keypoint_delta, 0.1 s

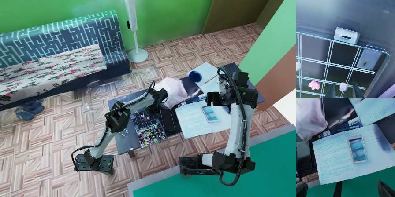R 341 683 410, 0 88 47, 100 0 -1, 92. L 22 977 466, -1 100 -2, 83 1 56, 21. Camera 993, -1 85 52, 100 1 0

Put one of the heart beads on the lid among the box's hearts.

R500500500 L500502501482500490513500510
